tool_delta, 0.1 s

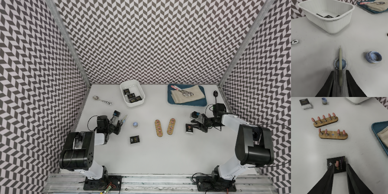R 302 817 428, -66 71 26, 32 -5 95, 30. L -185 855 460, 39 58 71, 88 -1 -48, 28. Camera 884, -1 78 63, 100 1 0

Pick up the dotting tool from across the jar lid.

R499498501502500496499 L495500502501503501499
